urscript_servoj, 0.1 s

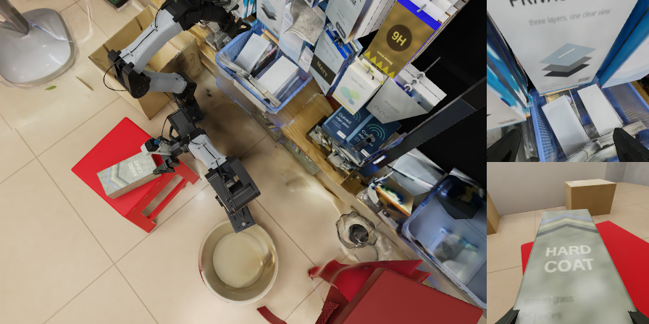R joints 101 75 37 -19 -74 -55, -206 -17 324, -97 -4 -24, -3 100 -3, 74. L joints 19 52 64 -49 16 10, 275 276 455, 82 -1 -57, 0 -100 2, 92. Camera -43 -405 1304, 12 25 -96, 90 -43 0
servoj([1.7605, 1.3153, 0.6471, -0.3377, -1.2876, -0.9620]) # right
rq_move(51) # right
servoj([0.3319, 0.9117, 1.1208, -0.8476, 0.2797, 0.1765]) # left
rq_move(0) # left

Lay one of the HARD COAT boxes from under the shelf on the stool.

servoj([1.7627, 1.3295, 0.6359, -0.3394, -1.2809, -0.9900]) # right
rq_move(144) # right
